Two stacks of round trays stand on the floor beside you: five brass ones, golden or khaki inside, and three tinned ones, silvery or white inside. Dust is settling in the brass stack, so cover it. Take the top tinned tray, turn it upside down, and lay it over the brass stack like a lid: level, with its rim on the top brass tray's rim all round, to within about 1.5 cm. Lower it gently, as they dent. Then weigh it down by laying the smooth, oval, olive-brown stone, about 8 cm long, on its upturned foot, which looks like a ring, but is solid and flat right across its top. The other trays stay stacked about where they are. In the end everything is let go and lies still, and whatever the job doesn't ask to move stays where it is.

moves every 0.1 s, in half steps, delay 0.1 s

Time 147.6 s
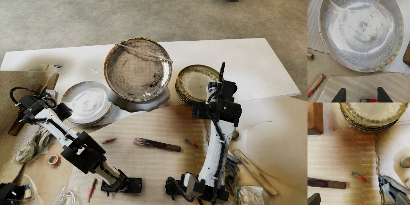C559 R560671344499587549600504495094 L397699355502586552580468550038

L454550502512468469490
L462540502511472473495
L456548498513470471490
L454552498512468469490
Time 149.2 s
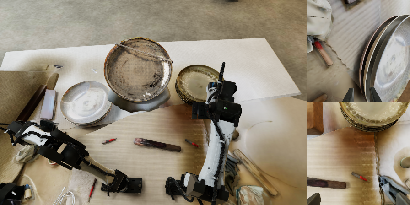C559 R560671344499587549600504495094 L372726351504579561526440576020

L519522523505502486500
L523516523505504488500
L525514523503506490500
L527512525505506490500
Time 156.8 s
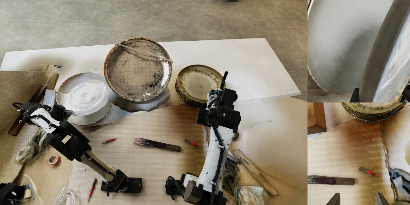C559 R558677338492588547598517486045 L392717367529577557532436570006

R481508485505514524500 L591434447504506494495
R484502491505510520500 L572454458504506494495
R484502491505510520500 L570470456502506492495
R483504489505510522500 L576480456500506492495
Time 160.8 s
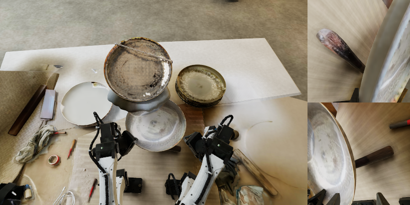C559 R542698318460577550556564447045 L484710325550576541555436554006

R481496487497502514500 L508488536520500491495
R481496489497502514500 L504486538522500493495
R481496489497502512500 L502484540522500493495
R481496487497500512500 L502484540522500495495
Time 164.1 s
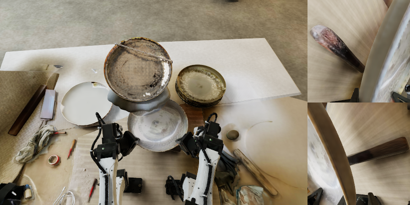C559 R532710321446575538553566446016 L486711325553575541553434553006

R501498522508502498492 L497492512506498502495
R505498520506504498500 L499492512508500500495
R505498520506504498500 L499492512508500500495
R505498520506504498500 L499492512508500500495
R497482528514502503496 L492508502498498504495
R490464539524500509496 L486526491489494511495
R484450545531498512496 L479540481481492513540
R479436551539494518496 L473552473475490517540
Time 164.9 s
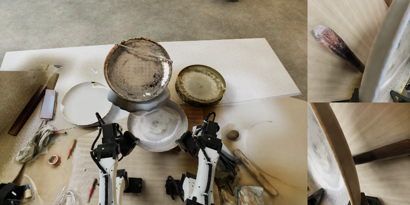C559 R532710322445574538553566447005 L486711325553575541553434553013

R477432553541492518496 L460546460465490520526
R473424555547488520496 L447540449459492520500
R475428551545488518496 L439516447465494516500
R474430549543488518496 L443494451473500511500
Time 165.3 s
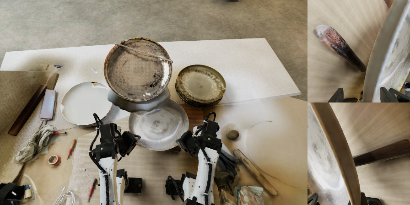C559 R532711323447575539552566445005 L483710324551575541551435556045

R474434545541488518496 L440488461481506511500
R474434545541488516496 L434492469485510511500
R474436545541488516496 L444506469483510511500
R476436545539488516496 L444518471483512513500
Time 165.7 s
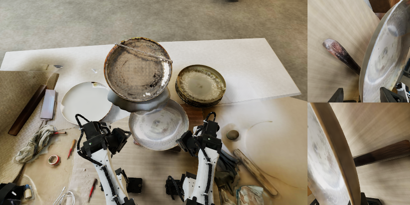C559 R532711323447575539552566445005 L473703327549573547551432553045

R476438543539488516496 L439524473483512515500
R476440543539488516496 L425522480485510517500
R476440543539488514496 L443526475481510513500
R476440543539488514496 L452528470481510511500
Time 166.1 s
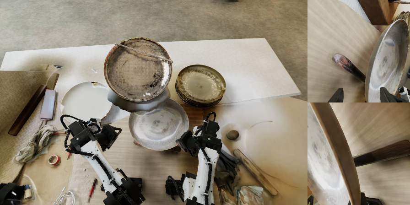C559 R532711323447575539551566445005 L461700331545573552556432547045

R478442543539488514496 L460528468480508509500
R478442543537488514496 L458526468480506507500
R478442541537488514496 L464530468478506505500
R478442541537488514496 L474532467476506503500
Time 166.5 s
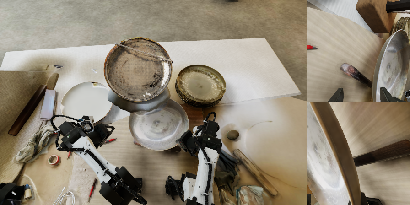C559 R532711323447575539551566445005 L453700333541572556562433541045

R478444541537488514496 L480530467476504501500
R478444541537488514496 L484530467474504499500
R478444541537488514496 L486532465474502497500
R480444541537490514496 L488532463474502497500
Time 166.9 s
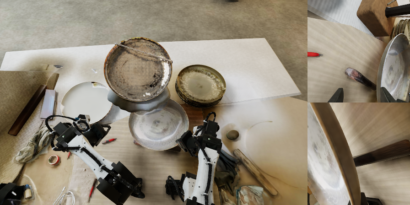C559 R532711323447575539551566445005 L449699334539571558565434538045

R480446541535490512496 L488532461474500495500
R480448539535490512496 L488532461476502495500
R480448539535490512496 L494532460474502493500
R480448539535490512496 L502534460470502492500
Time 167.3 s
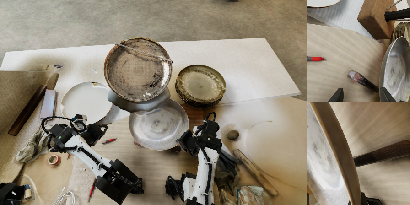C559 R532711323447575539552566445005 L445699334537570561566434536045

R480448539535490512496 L508534460468502492500
R480448537533490512496 L510534459467502490500
R480450535533490512496 L510536459467500490500
R482452531529492515496 L510536459467500490500
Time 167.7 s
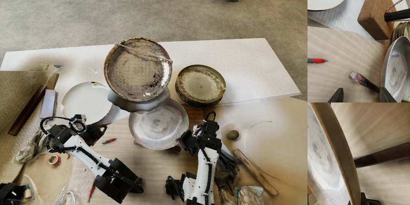C559 R532710324447574541552567447005 L445698334537570562567434534045

R481452529527492515496 L510536459465500490500
R479454527527492515496 L510536459465500490500
R481454527525492515496 L510536459465500490500
R481454527525492515496 L510536457465500490500
R481454527525492515496 L510536459465500490500
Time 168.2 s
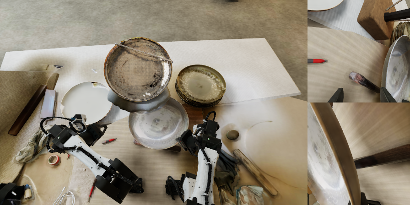C559 R532710324447574542553567448005 L445698334537570562567434534045

R481454527525492515496 L510534459468500492500
R481454527525492513496 L510532459468500492500
R481456525525492513496 L510532459468500492500
R481454527525492513496 L510532459468500492500
R481456527525492515496 L510532459470500494500
R481456527525492513496 L510532459470500494500
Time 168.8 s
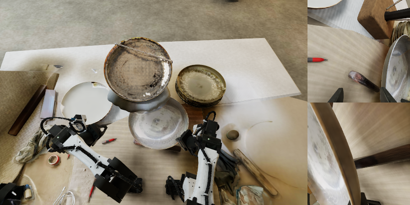C559 R532710324447574542552567448005 L445699334538570561566433535045

R481454527525492513496 L510530461470500496500
R481456527525492515496 L510528463472500495500
R481456527525492515496 L510528463472500495500
R481456525525492513496 L510528465472500495500
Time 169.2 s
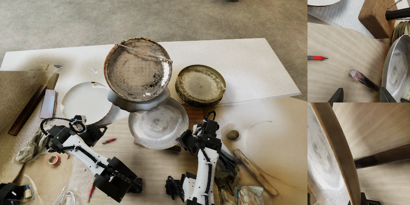C559 R532710324447574541553567448005 L445699333538570560565433536045

R481456527525492513496 L510528465472500495500
R481456527525492513496 L508528466472500495500
R481456527525492513496 L510528465472500495500
R483456527525492515496 L510528465472500495500
R483456527525492515496 L510528465472500495500
R483456525525492513496 L510528465472500495500
R483460521523492511496 L510528465472500495500
R485460521521494511496 L508524468476500495500
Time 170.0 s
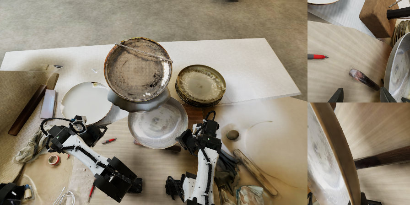C559 R532709325445572543552569450005 L445700332539572558565434538045

R485462521521494511496 L507520474480500497500
R485462519521494511496 L503514480486500499500
R485462519521494511496 L501512486488500499500
R485462519519494511496 L501510488490500501500
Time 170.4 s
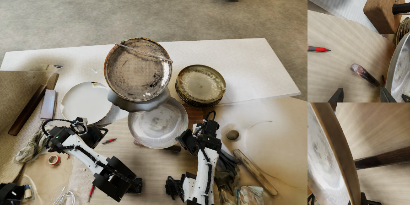C559 R532709325446572543552569450005 L446701330540574554564435541045

R485462519519494511496 L499510488492500500500
R485464519519494511496 L499508488492500500500
R485464519519494511496 L501508488492500500500
R495456518520490501496 L501508490492500500500
R505450516520486491496 L499508490492500500500
R513440521523482481496 L499508490492500500500
R521442523523480475496 L499508490492500500500
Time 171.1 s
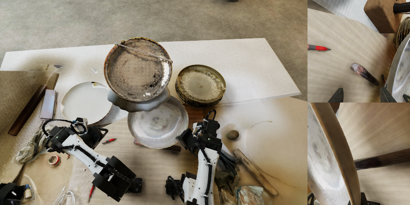C559 R533705326448572545557569456005 L446702330540574554563435542045

R529448523518478467496 L499508490492500500500
R535454518514478463496 L499508490492500500500
R541454518514478459496 L499508490494500500500
R543454518516476457496 L500504494
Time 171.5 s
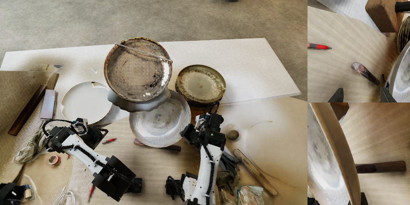C559 R537699329455577546571562465005 L446702329541575552563436543045

R545452516514476455496 L500502496
R547452516514478455496
R551450517512478453496
R553448517512480453496
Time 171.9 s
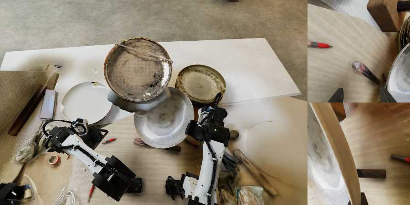C559 R544692332468582547586546478005 L446703329540576551563436544045

R557448519512480451496
R561446519512482451496
R563444519511484449496
R565442519511486449496
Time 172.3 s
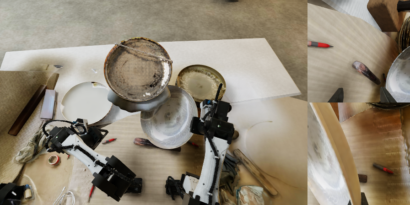C559 R550685334481585548596526493005 L446703329540576551563436544045

R569440519511488447496
R573438520511490447496
R578434528515492445496
R582428534519496445496
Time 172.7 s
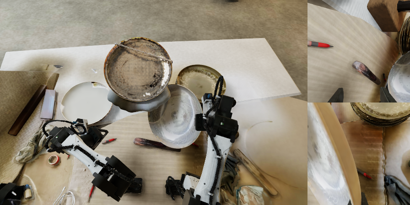C559 R556677336494585552600504505005 L446703329540576551563436544045

R582422538523498443496
R584414546527498441496
R587406550531500438496
R589398556535500436496
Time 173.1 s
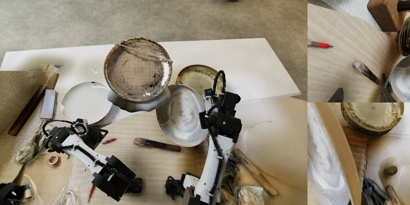C559 R562670338506583556597482515005 L446703329540576551564437544045

R589394556539502436496
R589388556543504436496
R585382556547506436496
R583374554553508435496
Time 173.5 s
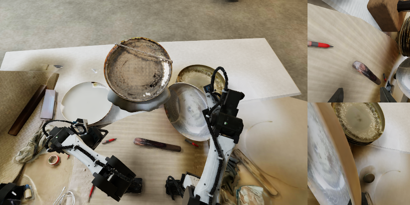C559 R568663343517575564589461523005 L446703329540576551564437544045

R577362554559508437496
R573352552565508439496
R564370539558514453496
R558366543560512455496
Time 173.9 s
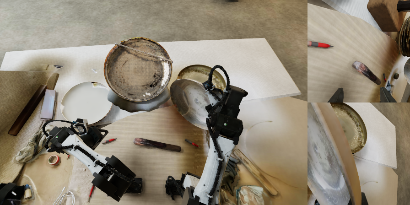C559 R572655349524562574577441524005 L446703329540576551564437544045

R555360549564508453496
R557356561570506448496
R552362547566510457496
R553354551570510456496
